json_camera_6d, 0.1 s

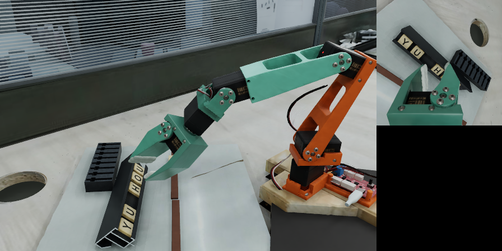R -48 47 432, -63 70 33, -55 -71 45, 21. Camera 298, -1 -91 -42
{"arm": {"position": [-0.048, 0.047, 0.432], "rotation": [-0.550, -0.102, -0.829, -0.547, -0.706, 0.450], "gripper": 0.021}}

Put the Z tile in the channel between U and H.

{"arm": {"position": [-0.044, 0.044, 0.445], "rotation": [-0.529, 0.030, -0.848, -0.623, -0.692, 0.364], "gripper": 0.021}}
